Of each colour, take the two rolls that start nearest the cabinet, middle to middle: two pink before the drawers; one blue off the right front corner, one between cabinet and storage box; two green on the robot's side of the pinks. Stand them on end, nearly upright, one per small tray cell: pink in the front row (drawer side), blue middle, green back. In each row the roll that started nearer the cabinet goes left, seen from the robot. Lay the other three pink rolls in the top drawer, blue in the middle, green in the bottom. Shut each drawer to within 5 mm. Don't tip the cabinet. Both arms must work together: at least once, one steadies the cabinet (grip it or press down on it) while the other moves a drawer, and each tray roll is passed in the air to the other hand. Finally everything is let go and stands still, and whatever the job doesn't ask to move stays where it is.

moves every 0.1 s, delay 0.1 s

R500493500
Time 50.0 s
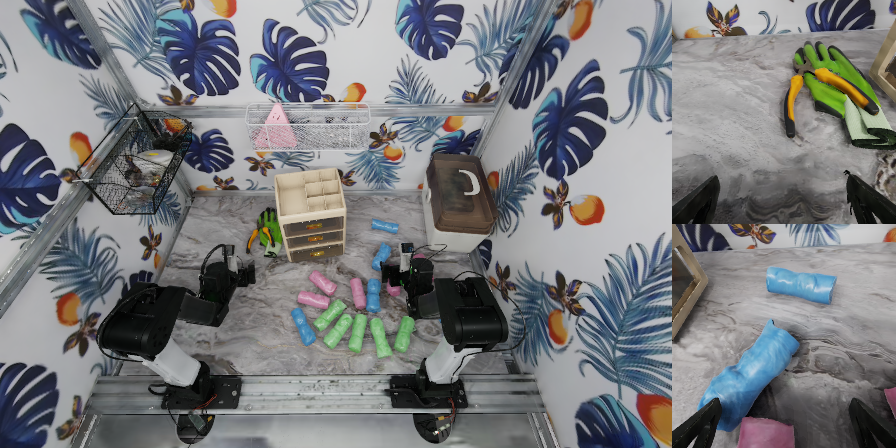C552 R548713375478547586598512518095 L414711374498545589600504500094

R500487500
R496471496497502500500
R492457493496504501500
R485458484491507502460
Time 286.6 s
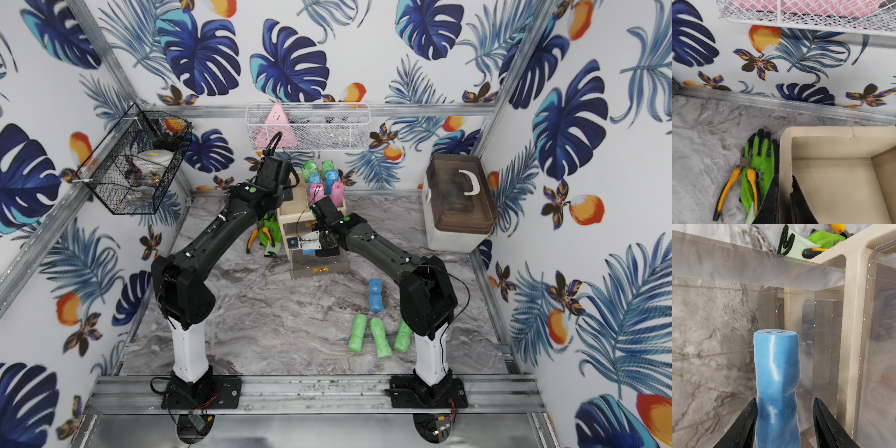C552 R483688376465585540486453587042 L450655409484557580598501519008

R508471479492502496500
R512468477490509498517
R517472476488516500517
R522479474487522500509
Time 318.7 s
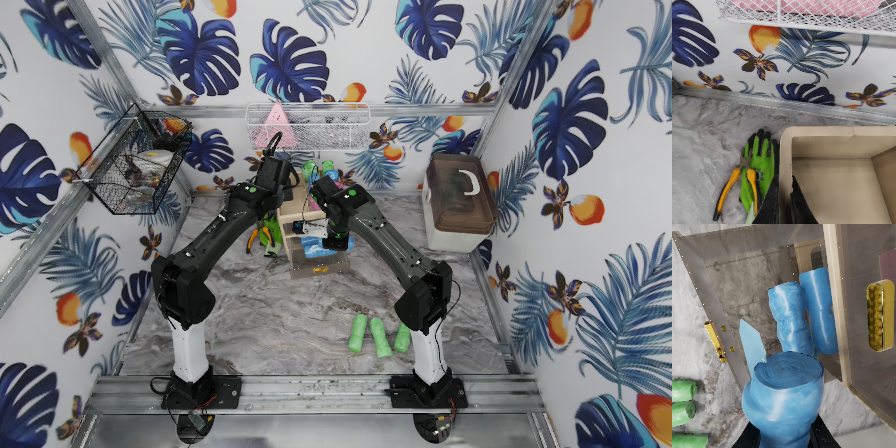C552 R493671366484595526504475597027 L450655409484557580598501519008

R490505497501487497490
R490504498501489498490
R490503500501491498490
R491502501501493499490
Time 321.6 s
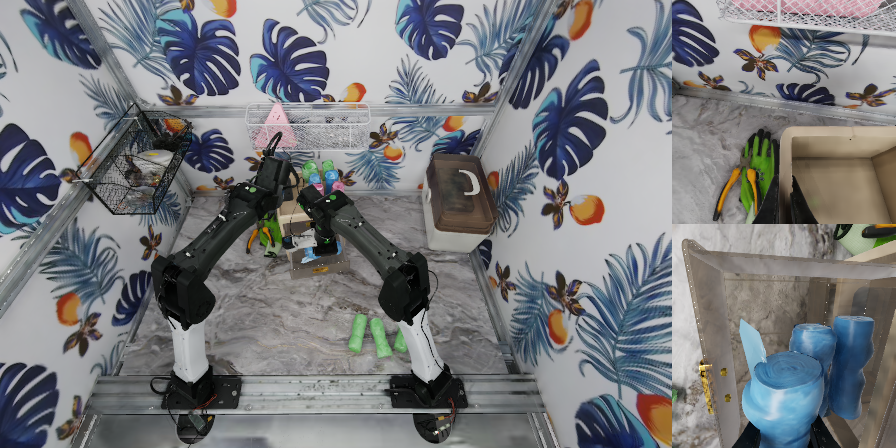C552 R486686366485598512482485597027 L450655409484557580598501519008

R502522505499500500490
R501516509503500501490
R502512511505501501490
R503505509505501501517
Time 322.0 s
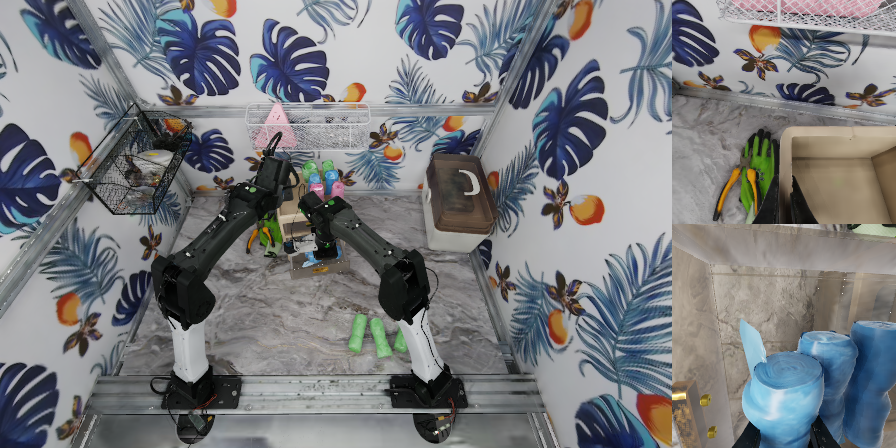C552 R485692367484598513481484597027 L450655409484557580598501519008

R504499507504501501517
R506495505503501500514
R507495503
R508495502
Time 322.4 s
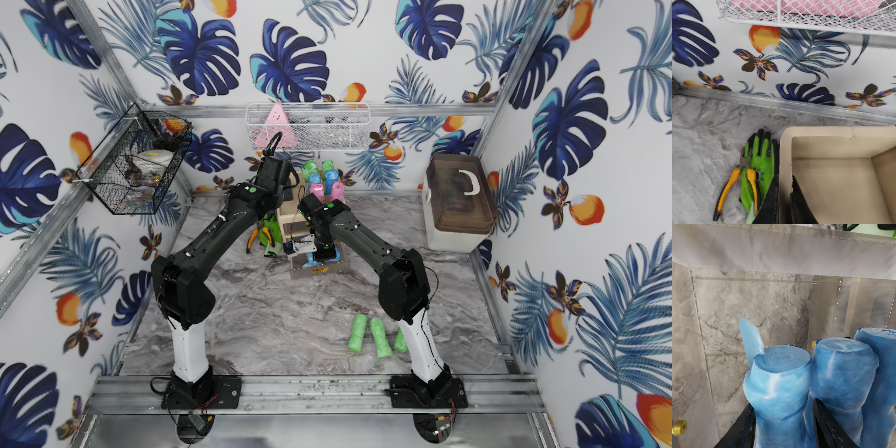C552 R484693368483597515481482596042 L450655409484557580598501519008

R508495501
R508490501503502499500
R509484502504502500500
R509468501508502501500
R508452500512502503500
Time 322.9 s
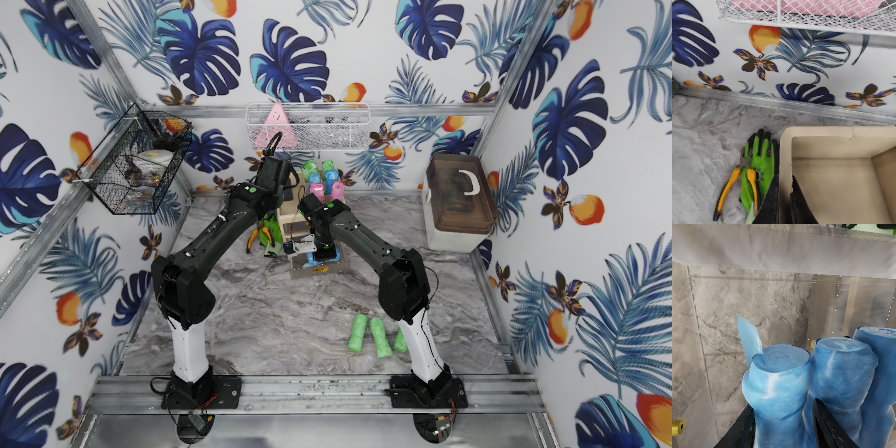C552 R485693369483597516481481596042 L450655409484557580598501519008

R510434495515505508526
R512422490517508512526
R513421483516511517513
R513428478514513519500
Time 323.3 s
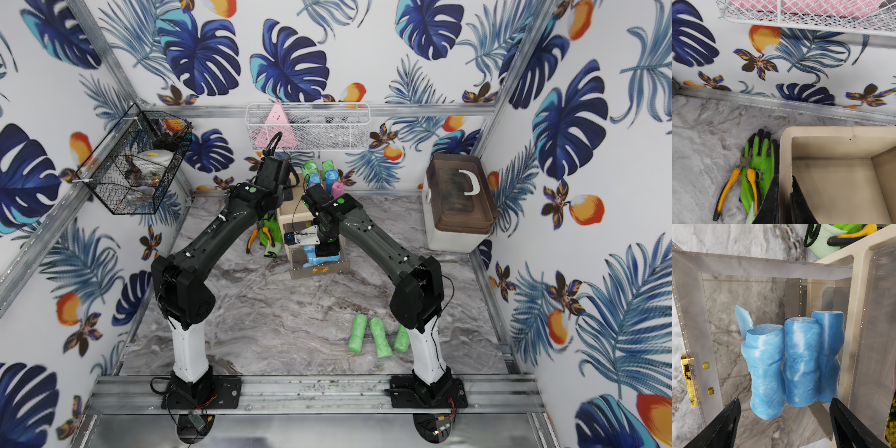C552 R487672367474591532488464593067 L450655409484557580598501519008

R512441476511515520500
R509450477509516522500
R506463475507518523500
R505471475507519524500
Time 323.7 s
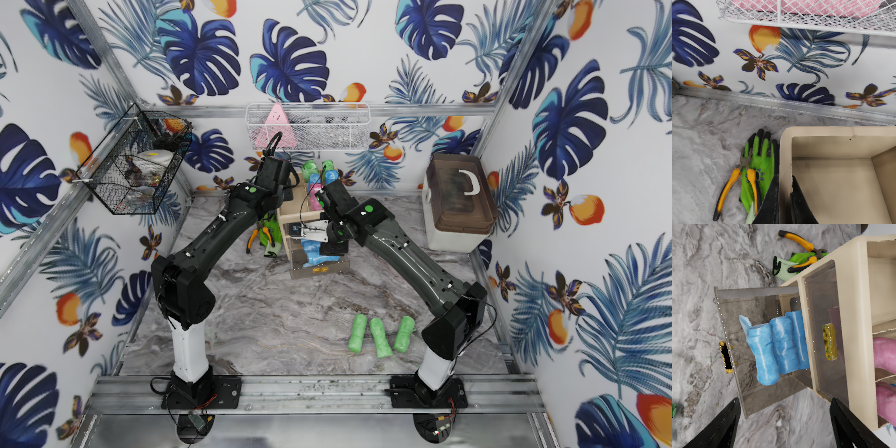C552 R490656358462581545507454589067 L450655409484557580598501519008

R503485476507520524500
R501494480507522525500
R499503488507524526500
R498507494508525527500
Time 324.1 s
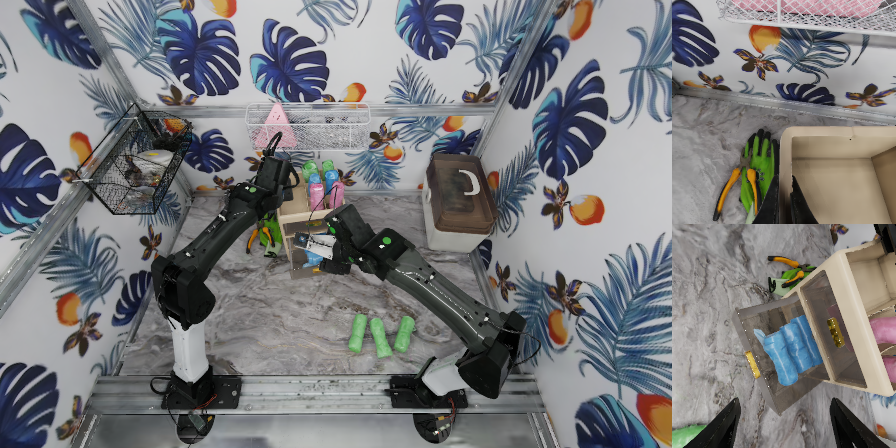C552 R490657347455571553528455585067 L450655409484557580598501519008

R498508500508526527500
R498507503508527528500
R498504506509528529500
R499504507509528529500
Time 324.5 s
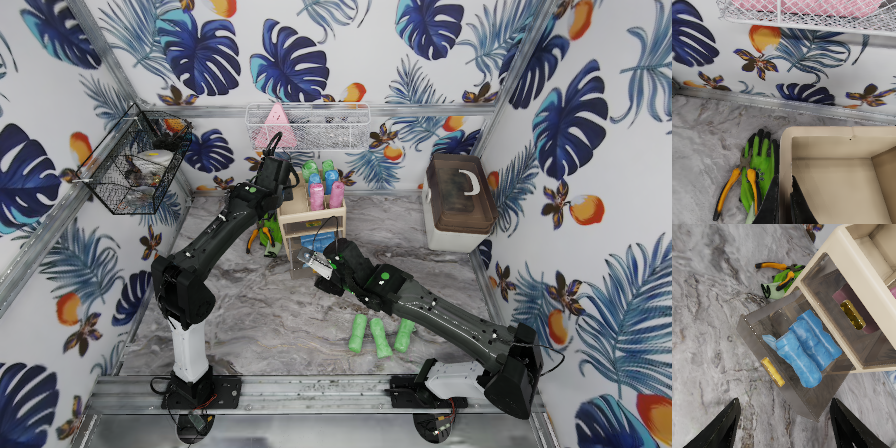C552 R489667343455561565551459575067 L450655409484557580598501519008

R501504508509528529500
R502503508509529530500
R503503509510529530500
R504504509510529530500
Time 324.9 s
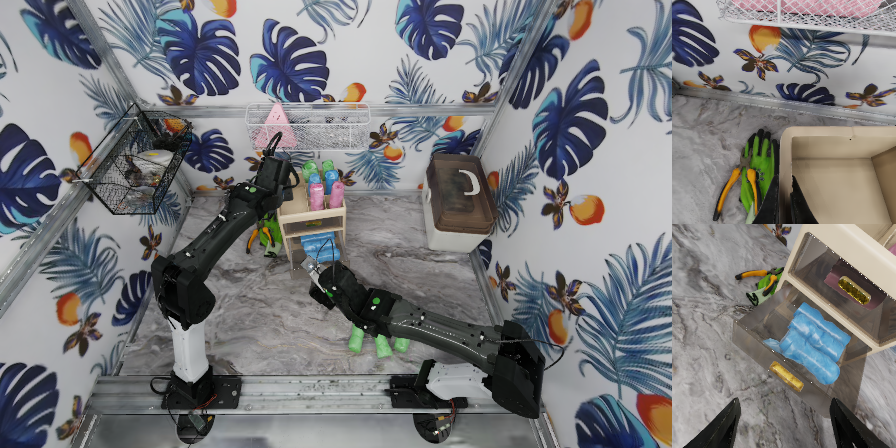C552 R487675342459549577573467560067 L450655409484557580598501519008

R504508511509529528500
R506509511507528526500
R507504510507524523500
R509500510507521521500
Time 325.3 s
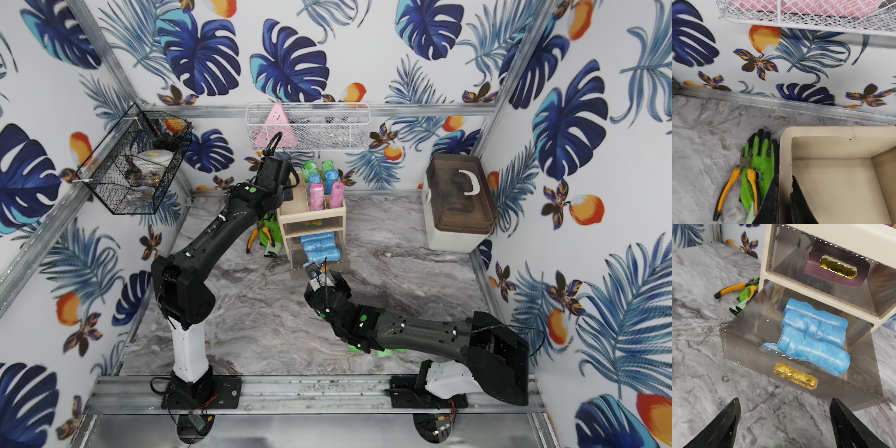C552 R486682343468539586588479542067 L450655409484557580598501519008

R509499509506518519500
R509501508505516516500
R509503506504514513500
R509504505504513512500
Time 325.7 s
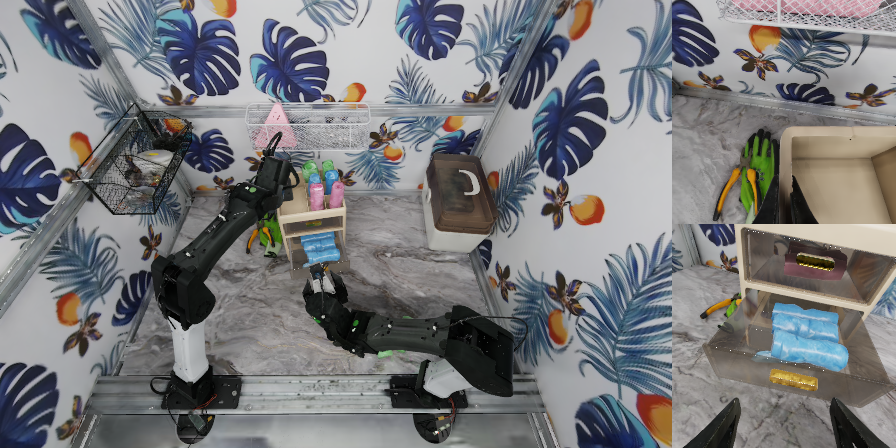C552 R486684345475533591595489530067 L450655409484557580598501519008

R509502504503510509500
R510503504503510509500
R510503504503510509500
R509504503503509508500
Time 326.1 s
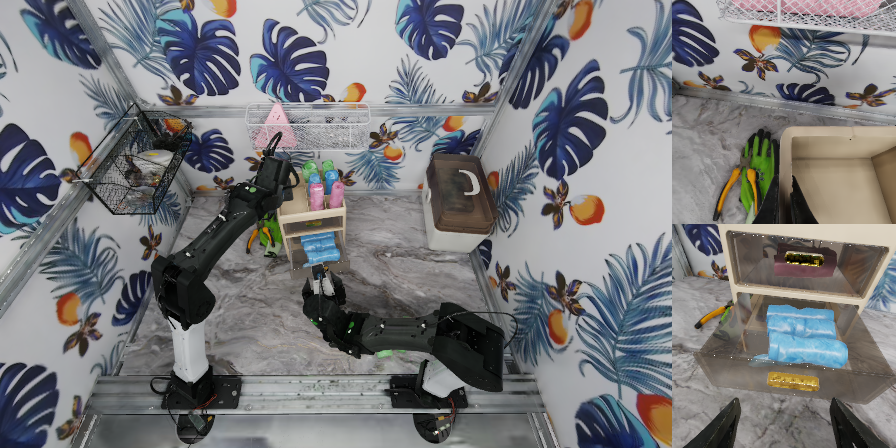C552 R486685346478530593597495524067 L450655409484557580598501519008

R509504501502508505500
R510501501502506504500
R510499501502505504500
R509499501502505503500
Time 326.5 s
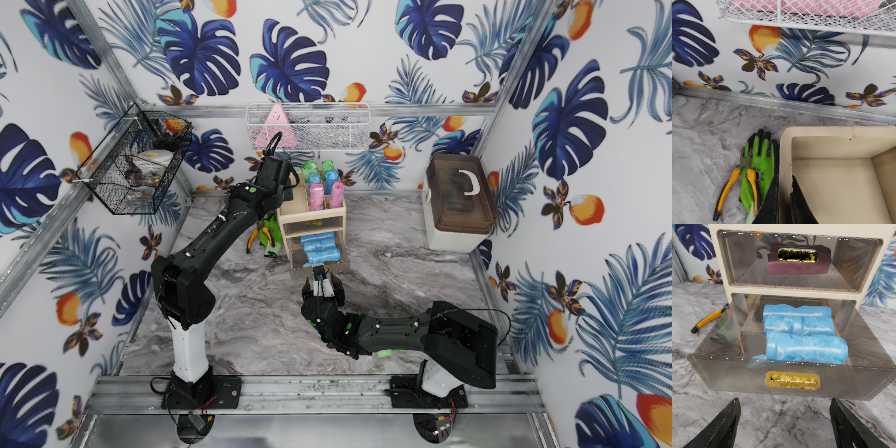C552 R486686346480529594598497522067 L450655409484557580598501519008

R510500501502505503500
R510500501501505503500
R510501500501505502500
R510501500501504502500
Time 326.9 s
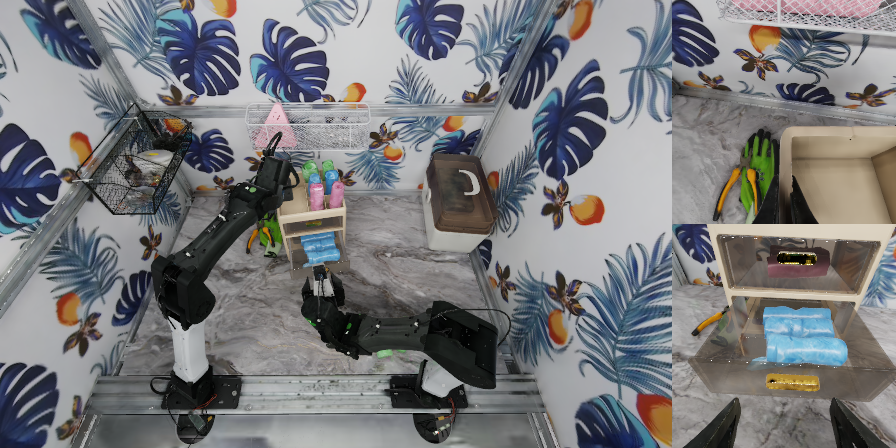C552 R486686347480528594598498521067 L450655409484557580598501519008

R510501500501504502500
R509501500501504502500
R509501500501504502500
R510501500501504502500
R509501500501504502500
R509501500501504501500
R509501500501504501500
R510501500501504501500
R510501500501504501500
R510501500501504501500
R509501500501504501500
R509501500501504501500
R508501500501504502500
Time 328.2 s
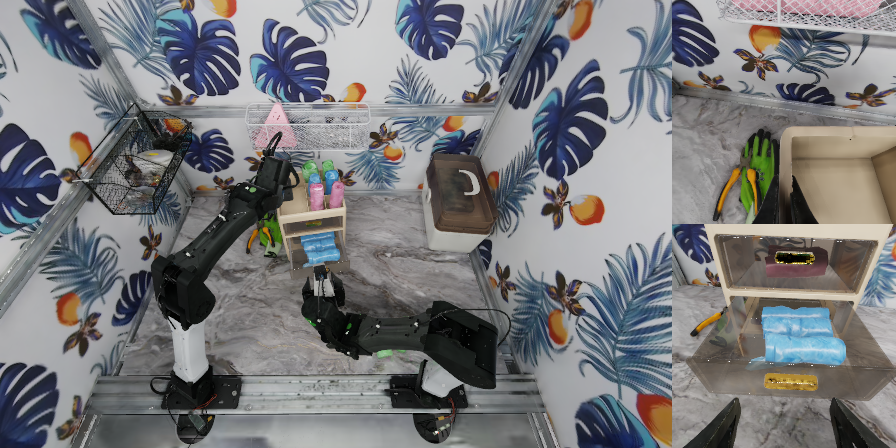C552 R486686347481528594598497520067 L450655409484557580598501519008

R508500500501503502500
R507501500501503501500
R507500500501503502500
R506499500501503502500
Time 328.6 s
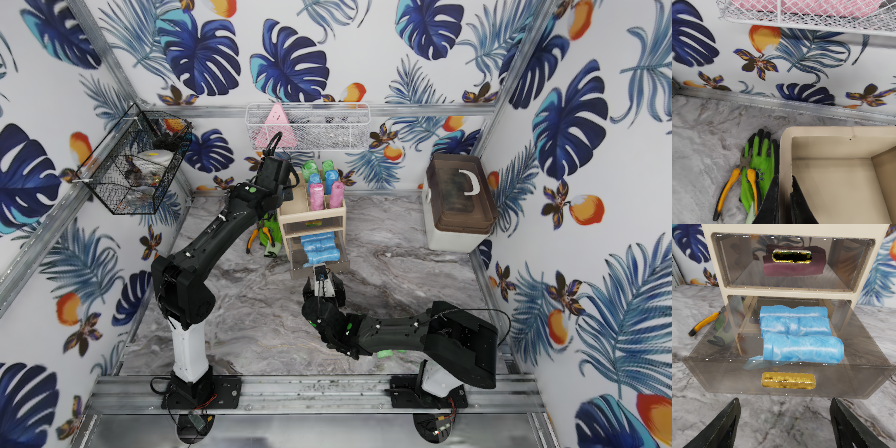C552 R487686347482528594598498520067 L450655409484557580598501519008

R506499500501503502500
R505500504501503502500
R504500507501503502500
R501501515501503502500
R498501522
R494499533
R490494539502500503500
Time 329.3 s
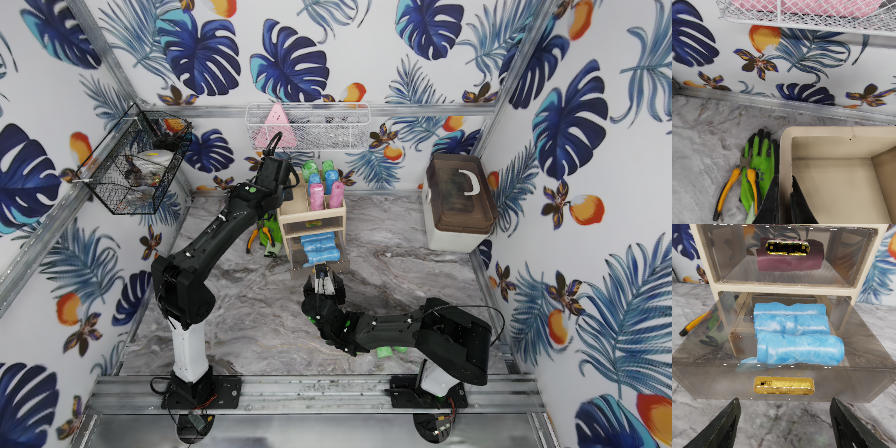C552 R487689352485529594598497517067 L450655409484557580598501519008

R488492543502499503500
R487492545502498503500
R489492536502498503500
R489492536502498503500
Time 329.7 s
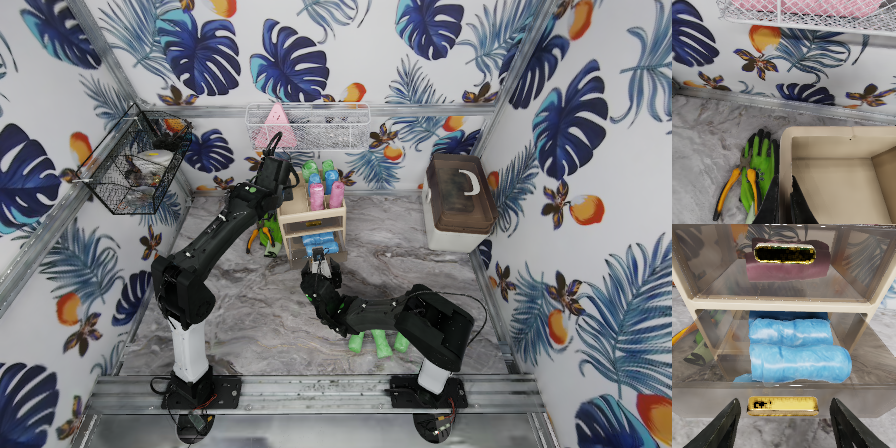C552 R484689365485529594599497516067 L450655409484557580598501519008

R489492538502498502500
R491492533503499502500
R492492532503499503500
R493492531502499502500
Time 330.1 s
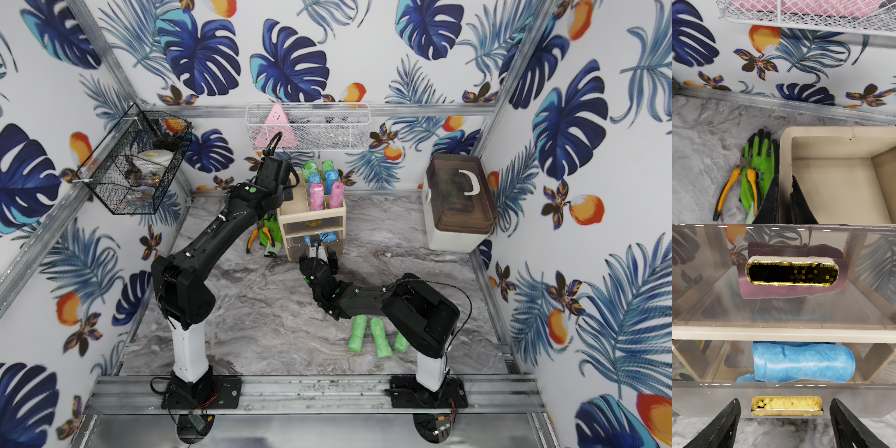C552 R482689374485529594599497517067 L450655409484557580598501519008

R493492531502499503500
R495492529502499502500
R497493520
R497493516
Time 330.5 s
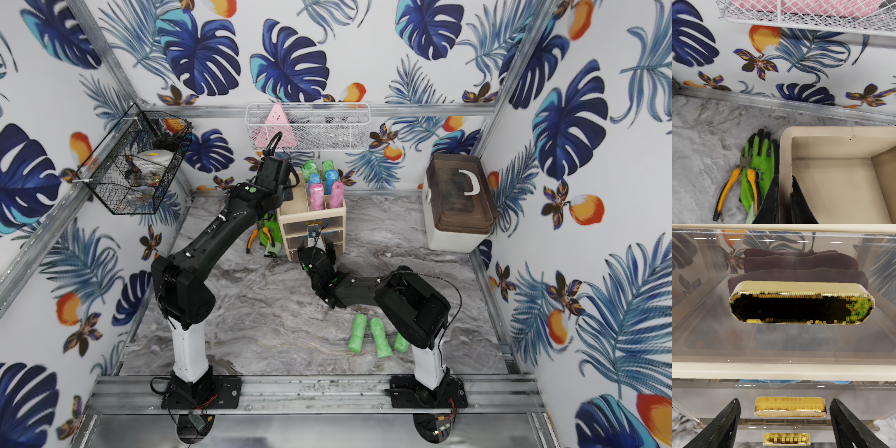C552 R480689382484529594598498518067 L450655409484557580598501519008

R499494511
R499494508
R499494508
R500494508
R501494503
R502494497
R504495483
R507496470
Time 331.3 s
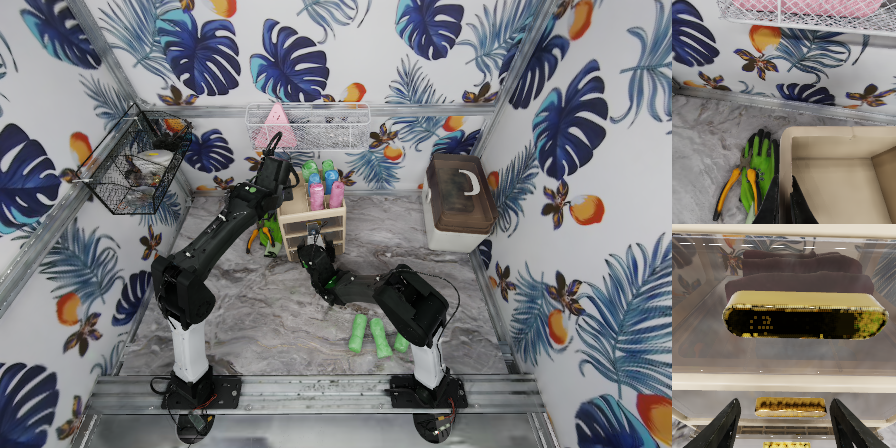C552 R480690382484530594598498518067 L450655409484557580598501519008

R508504469502501502500
R507505477504502505500
R507514491505503506500
R507521499504504506500
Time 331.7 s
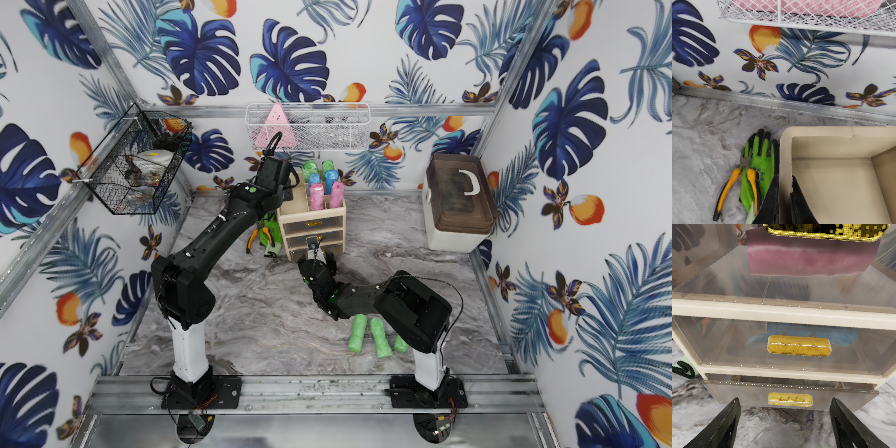C552 R481695373482531593598495521067 L450655409484557580598501519008

R504523502504504505500
R503521505503503504500
R503513508503503505500
R502508509503503505500
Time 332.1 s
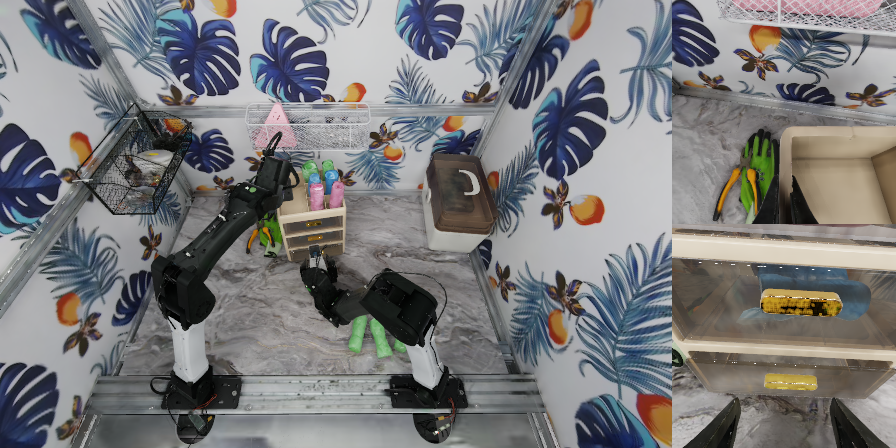C552 R481704373483530594598496520067 L450655409484557580598501519008

R502504508503502504500
R501499510503502504500
R501495513503502504500
R500493515503502504500
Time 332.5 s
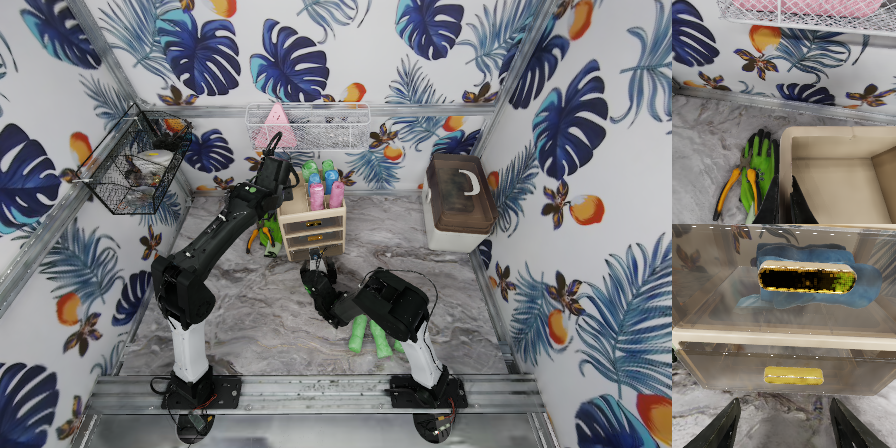C552 R481707375483529594598496519067 L450655409484557580598501519008

R499494514502501503500
R499496511501500503500
R500497510
R500499511
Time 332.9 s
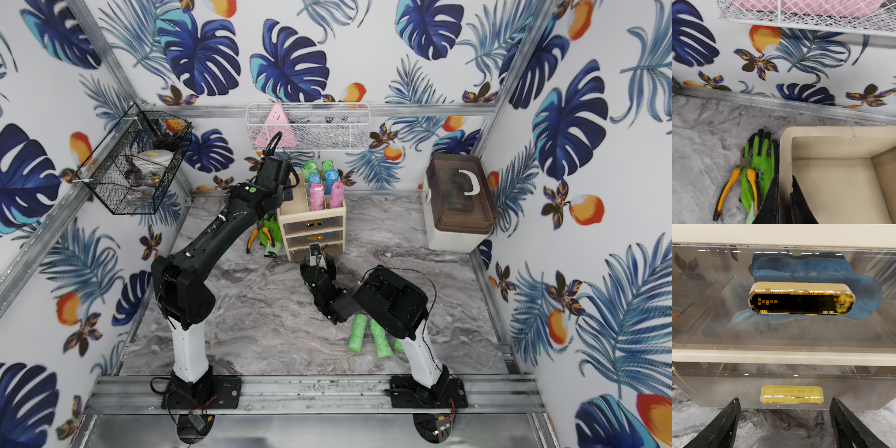C552 R480706377483528594598498518067 L450655409484557580598501519008

R500500509
R500500507
R501500504
R501500504
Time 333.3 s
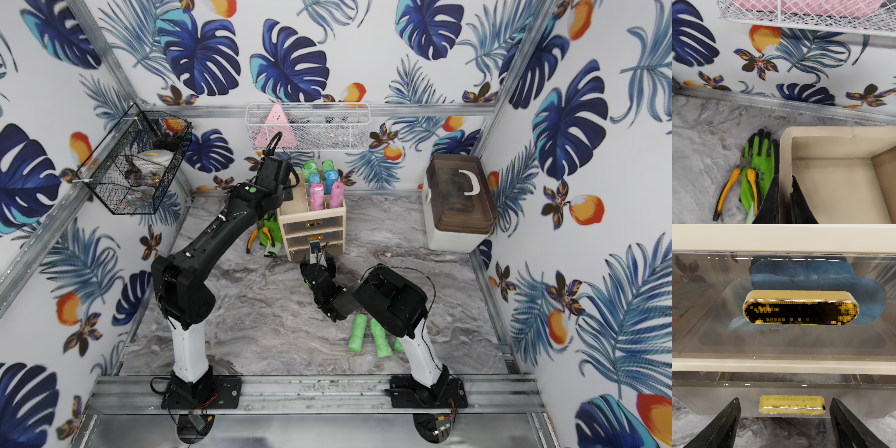C552 R480706379482528594598499519067 L450655409484557580598501519008

R501500504
R501500504
R501500504
R501500504
R501500504
R501500503
R501500502
hold
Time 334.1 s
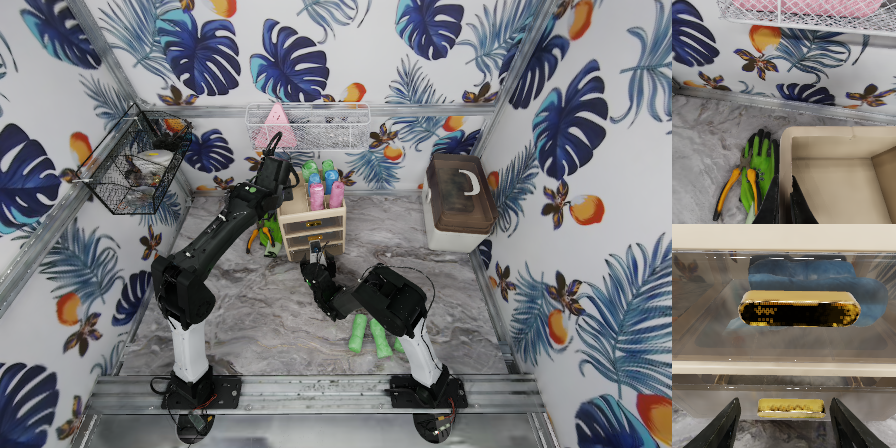C552 R480706380483528594598499518067 L450655409484557580598501519008

hold
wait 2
R500498500501500500460
R500499500501501500460
R499499500501500500460
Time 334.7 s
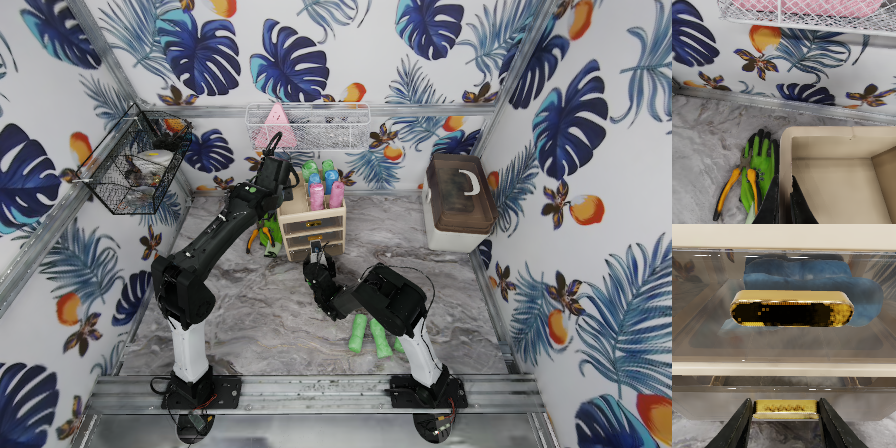C552 R481706380484528595599499517047 L450655409484557580598501519008

R498499499500500501460
R498499500501500501460
R498499499501500501460
R500499494
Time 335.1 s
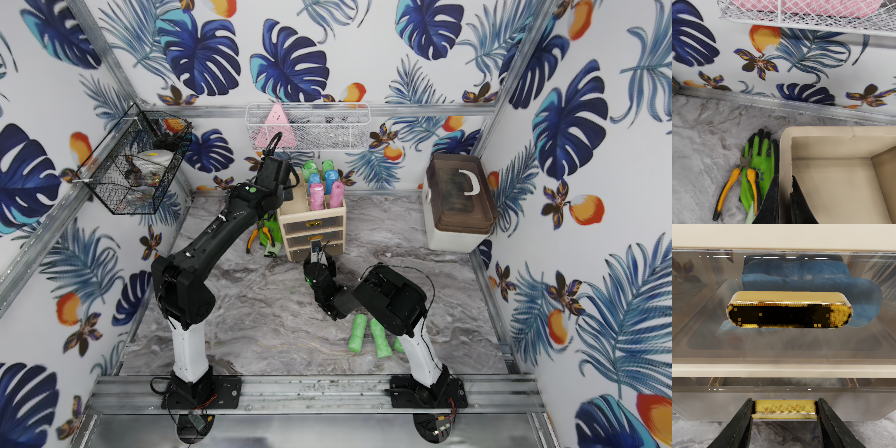C552 R481706380484528595599499517047 L450655409484557580598501519008

R500499489
R503499475
R506499460
R508499449
R509498446
R506498460
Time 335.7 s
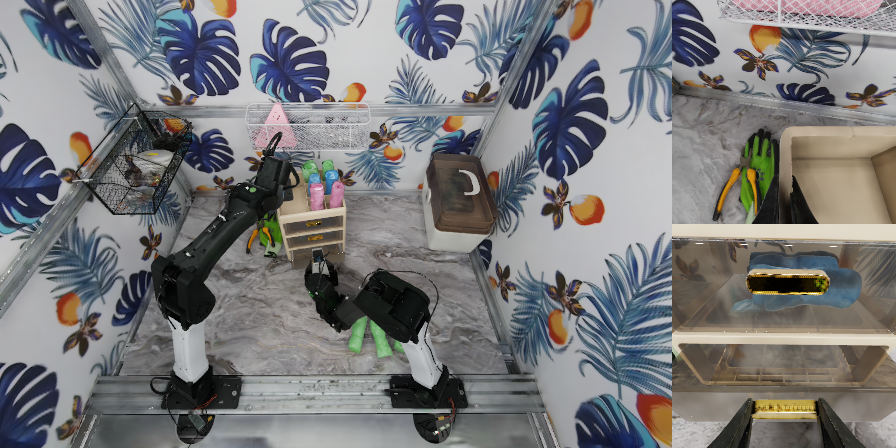C552 R483706369484526595599498517047 L450655409484557580598501519008

R506498461
R506497460
R507497459
R506497464
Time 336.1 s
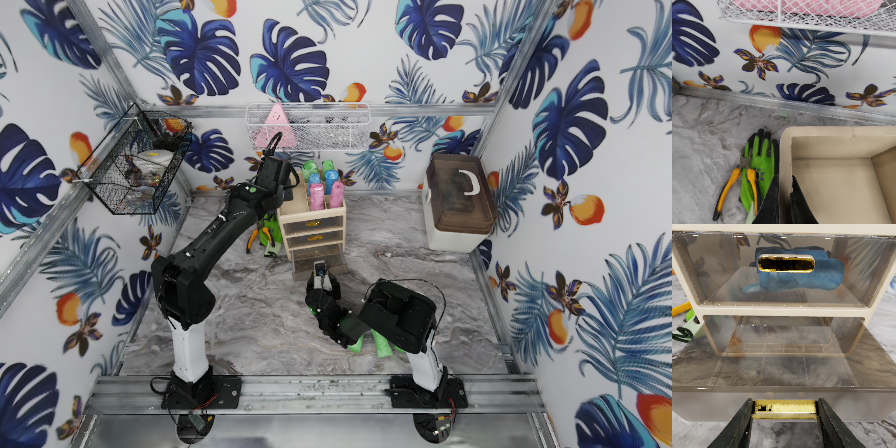C552 R485706358484526595599498517047 L450655409484557580598501519008

R504497475
R502497481
R502496486
R502497489
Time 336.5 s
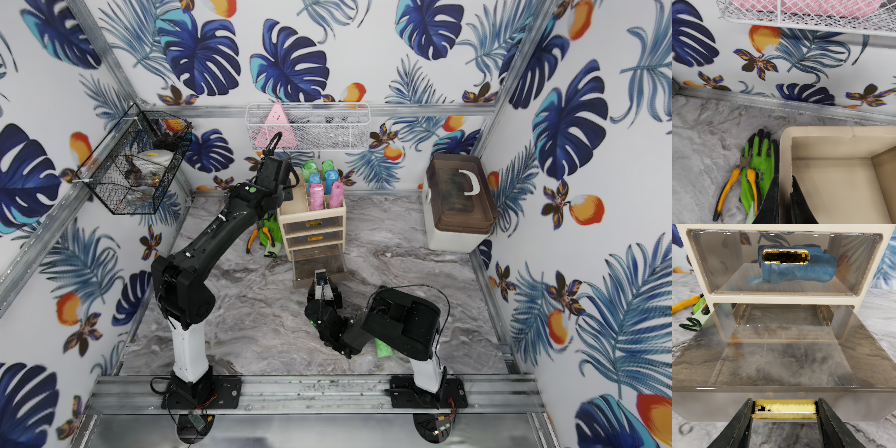C552 R486706354484526595599498517047 L450655410484557580598501519008

R501497490499499500518
R501497491499499500518
R501497491499499500516
R503495494
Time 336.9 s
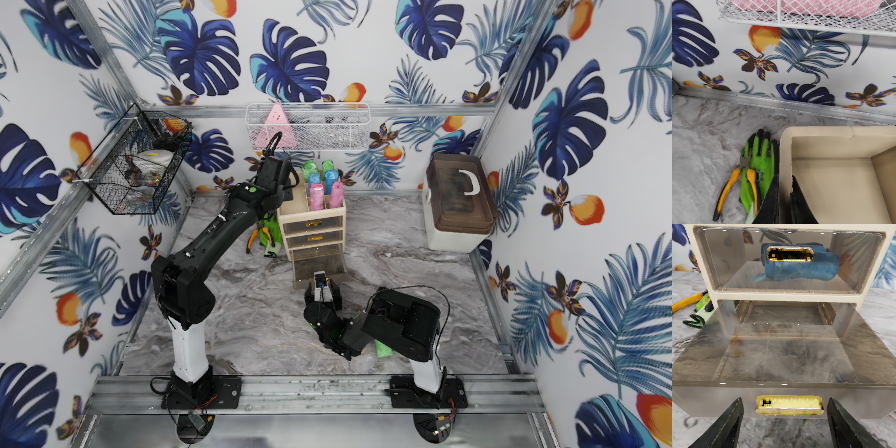C552 R485706352483527595598498518063 L450655410484557580598501519008

R504495495
R504494495
R506493488
R507492481499501502500
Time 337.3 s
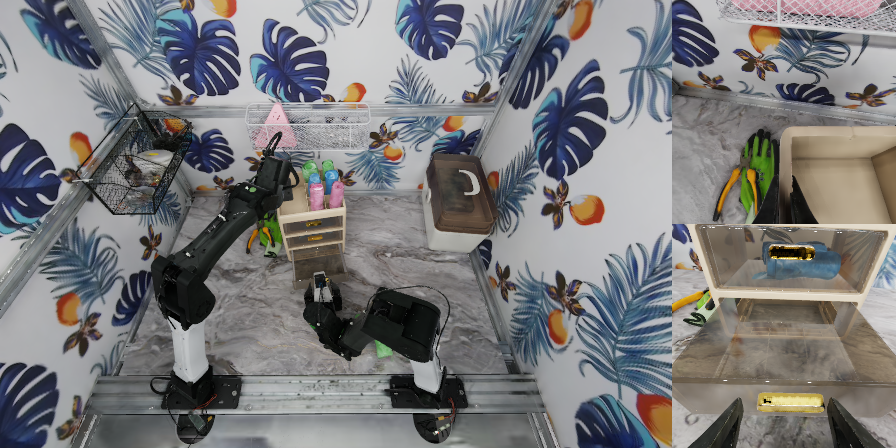C552 R485706352483527595598497518063 L450655410484557580598501519008

R512488473492504502489
R517486470486507501489
R525487470479510501494
R529491471475512499500
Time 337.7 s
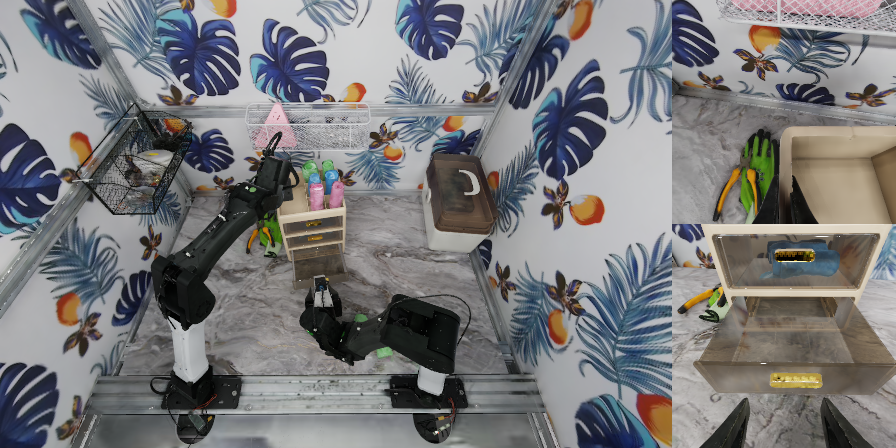C552 R485700344482535592598505517054 L450655410484557580598501519008

R536502469472512496500
R540510466469511493500
R543513463468510493500
R543509462468510494500
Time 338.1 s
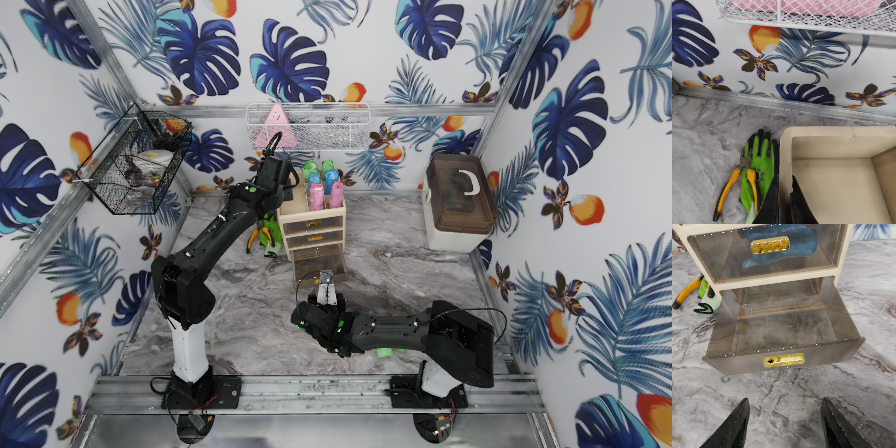C552 R490697338490557581599509506054 L450655410484557580598501519008

R543506462469511495500
R542503463469511496500
R542503463469511496500
R542502463470511497500
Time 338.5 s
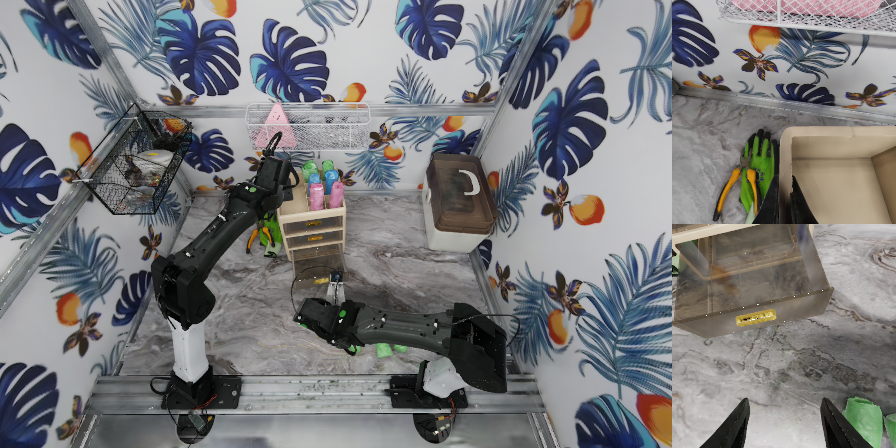C552 R497698329496578562600509496054 L450655410484557580598501519008

R541501462470511497500
R539501464472510497500
R532500470478508497500
R528501473481506497500
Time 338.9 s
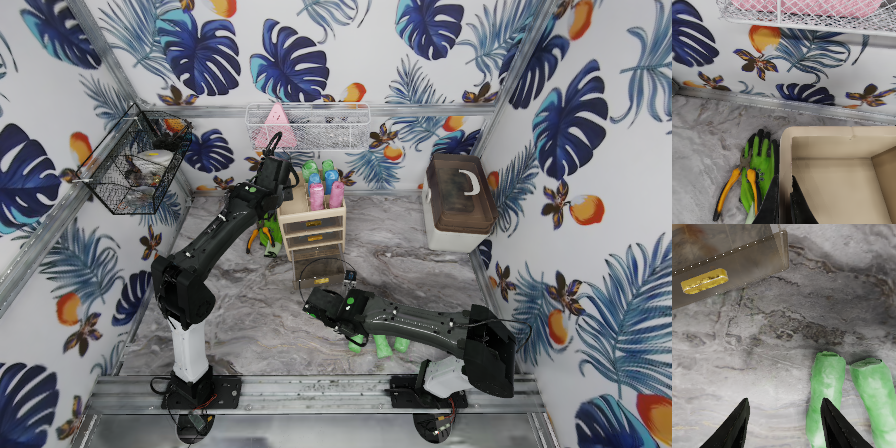C552 R505698322500592540599506484054 L450655410484557580598501519008

R525501475483505498500
R524500479485505498500
R521499481487505498500
R519498482489504498500
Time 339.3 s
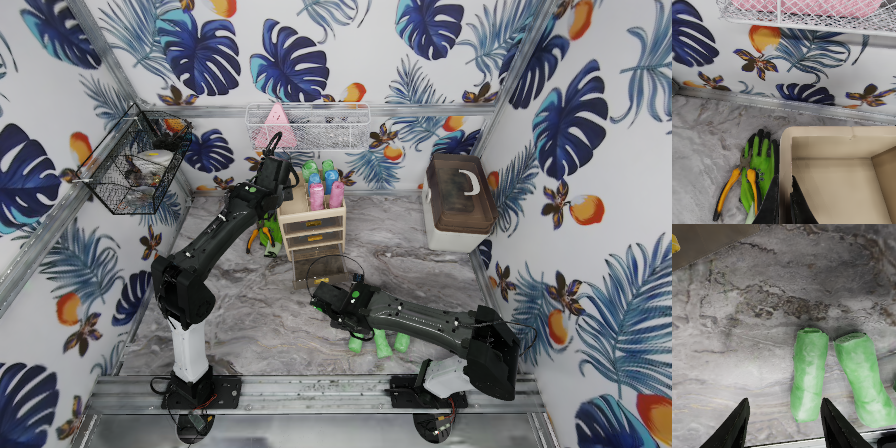C552 R509700318502596527598504480054 L450655410484557580598501519008

R518499484490504498500
R518500486490504498500
R518501487490504498500
R516501487492502497500
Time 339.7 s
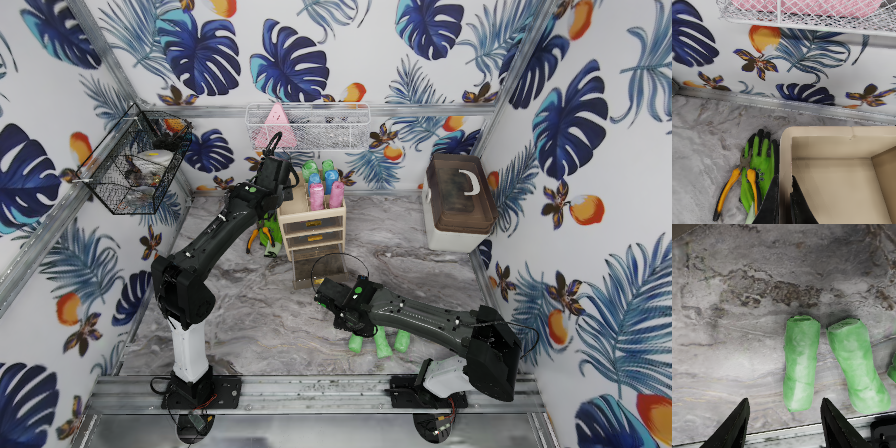C552 R511701316501598518597503475054 L450655410484557580598501519008

R515500487494501497500
R514500488496500496500
R514499490497500496500
R515499491497500496500
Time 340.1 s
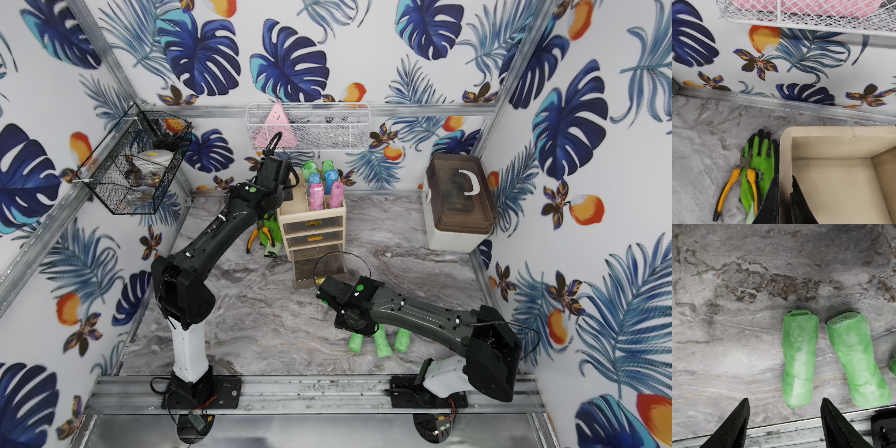C552 R511701316500599515597504475054 L450655410484557580598501519008

R515499491497500495500
R515499491497500495500
R515499491498500495500
R514499491498500495500
R514499491498500495500
R515499491498500495500
R515499492498500495500
R515499492498500495500
R514499491498500495500
R514499491498500495500
R514499491498500495500
R515499492498500495500
R515499492498500495500
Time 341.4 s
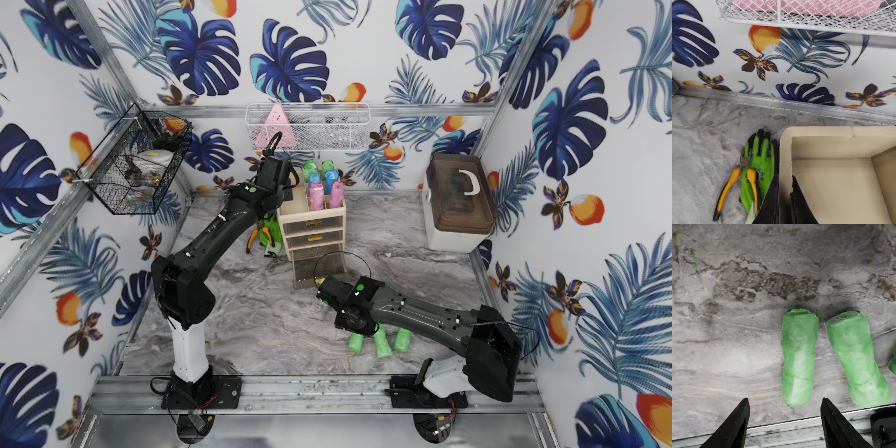C552 R511701315501599514597503474054 L450655410484557580598501519008

R513499493498500496500
R512499493499500497500
R511499493499500497500
R511499493499500497500
R511499494499500497500
R511499494499500497500
R511499494499500497500
R511499494499500497500
R512505494499500497500
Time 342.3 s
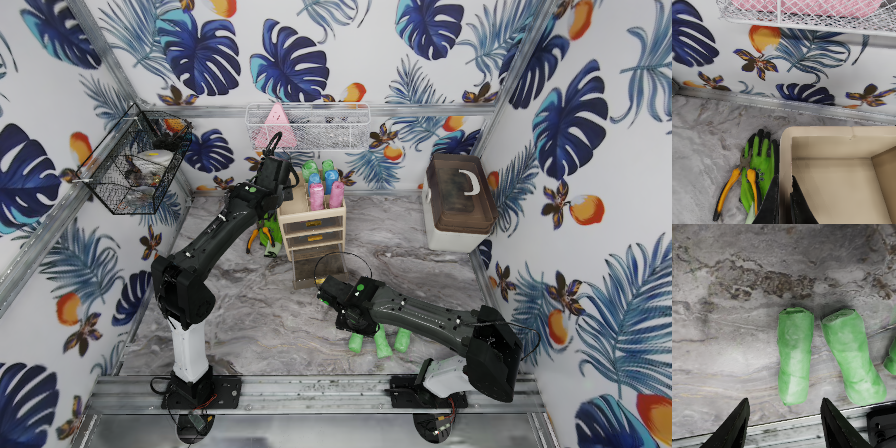C552 R512701315502599514597502474054 L450655410484557580598501519008

R511511496499500497500
R509524499499500497500
R505533504
R502537506
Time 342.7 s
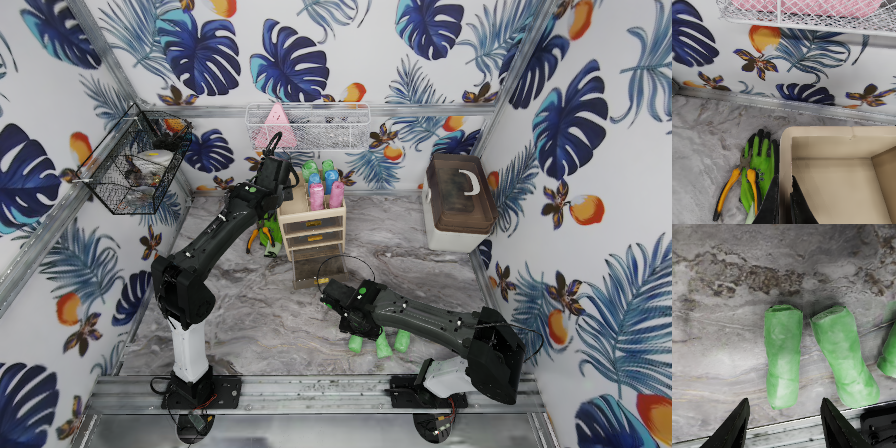C552 R515706313504599513597500474054 L450655410484557580598501519008

R500538508
R497532508
R496527508
R495522506
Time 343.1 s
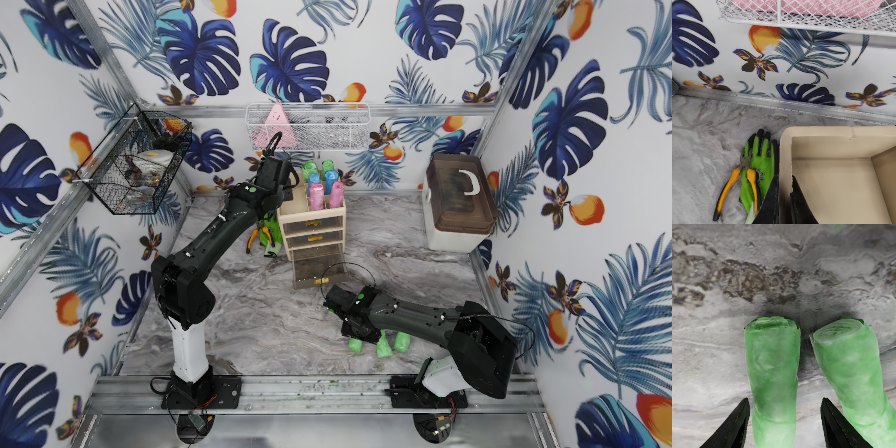C552 R516716315505599512597499474054 L450655410484557580598501519008

R496519505
R498515504
R499512503
R501509501500500499460
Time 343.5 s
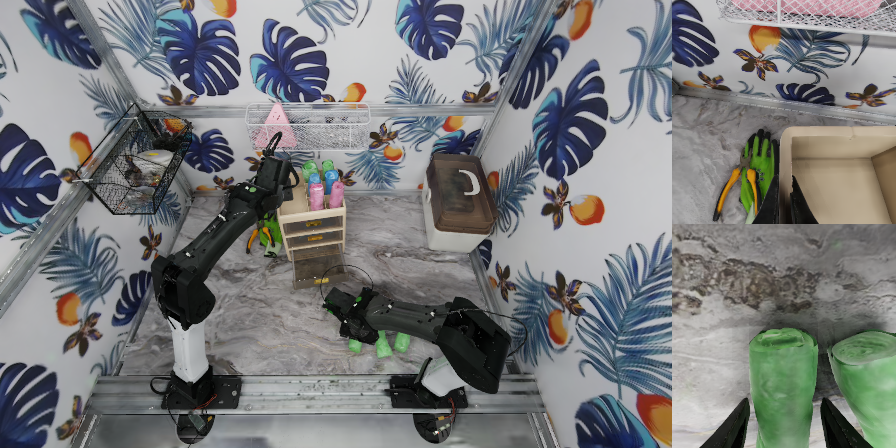C552 R514720316503599514597501474054 L450655410484557580598501519008

R502507500499500499460
R503506499499500498466
R503506499499500498474
R503506499499500498474
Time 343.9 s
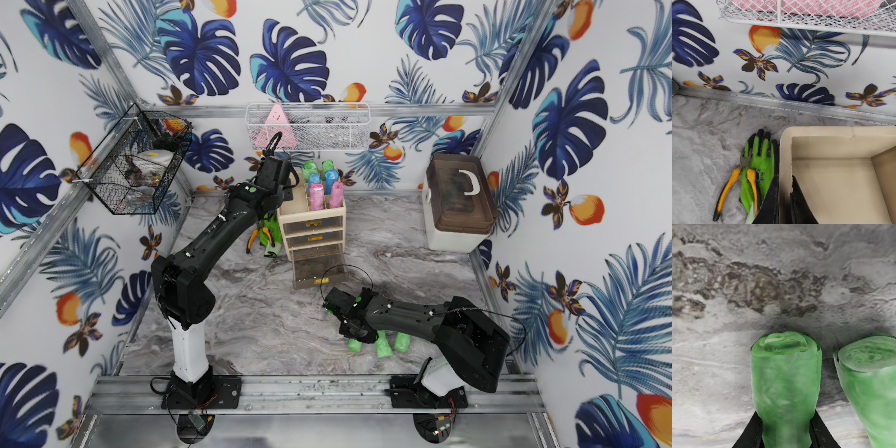C552 R514720316502599514597501474027 L450655410484557580598501519008

R503506499499500498474
R503496498
R503486497
R502470497500497498490
R499455498501495498490
R496452503503487498490
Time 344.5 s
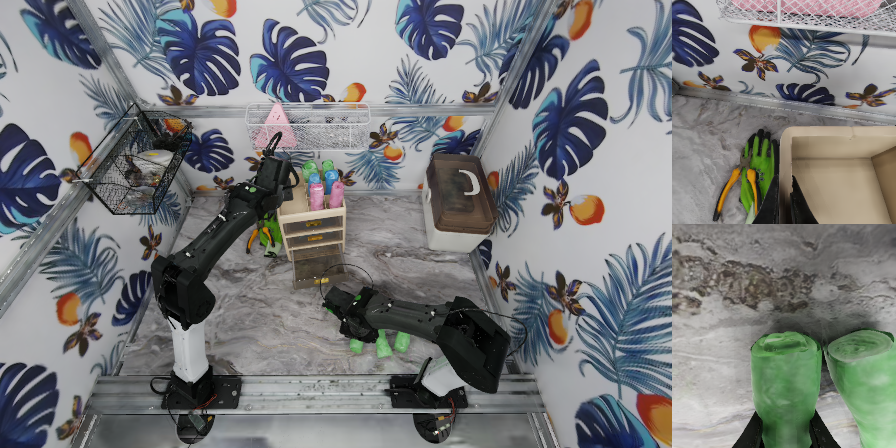C552 R514715316504599513597500475027 L450655410484557580598501519008

R497458505504480495490
R500469508504475492490
R500473512504472491490
R495475517505470491490
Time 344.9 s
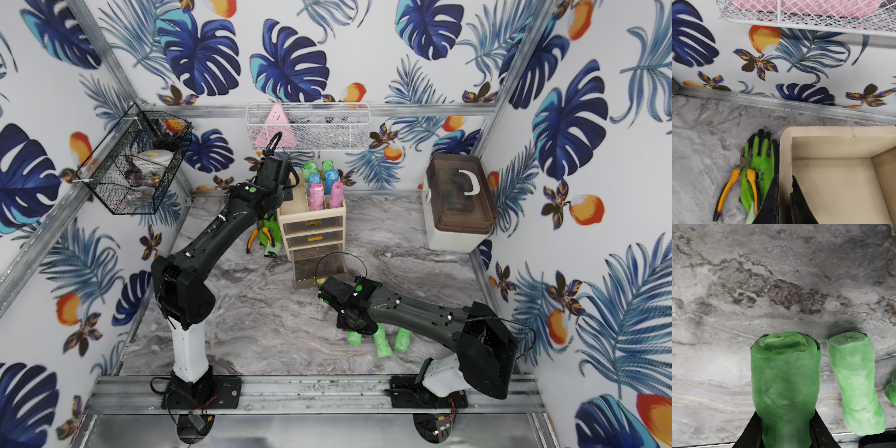C552 R512704318502599517600499494027 L450655410484557580598501519008

R492477520506470492490
R491482523506470491490
R490484524506470491490
R489485527506470492490
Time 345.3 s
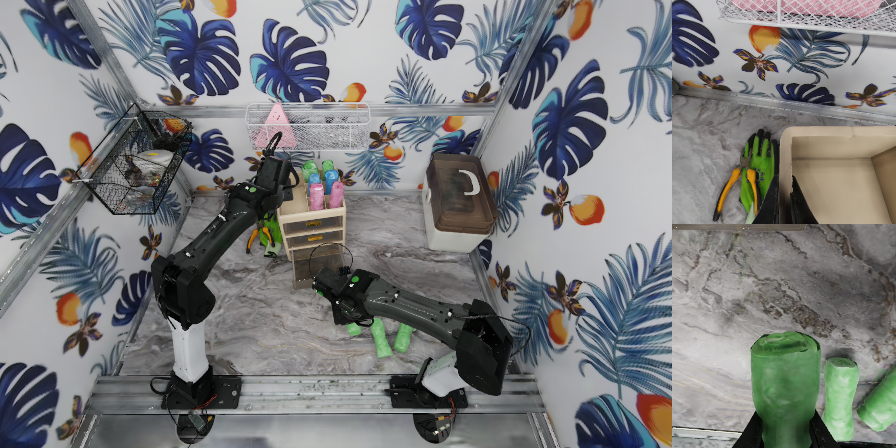C552 R508698324502597522597492523027 L450655410484557580598501519008

R487485528507470493490
R486486528507469493490
R484487529507469493490
R483488530507469493490
